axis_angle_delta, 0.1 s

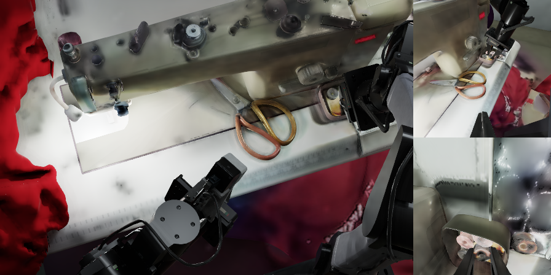R 283 -389 23, 31 8 -95, -95 0 -31, 20. L 182 -127 163, 44 -79 -42, -87 -49 0, 0. Camera 19 -36 989, 27 -9 -96, -30 -95 0

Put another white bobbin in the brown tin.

right position: 0.0 0.0 0.0; gripper: 1.7
left position: 0.0 0.0 0.0
